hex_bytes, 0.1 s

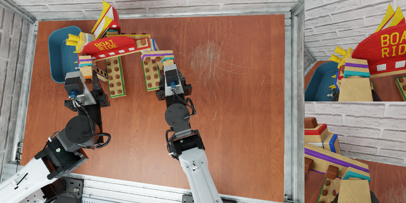R -33 515 153, -17 17 97, 99 2 17, 31. L -255 429 117, -22 18 96, 96 24 17, 31. Camera 696, -16 98 10, 99 17 0

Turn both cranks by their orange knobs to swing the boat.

80F8087FD7FD7F3800FFF7E484380A800800800FFF
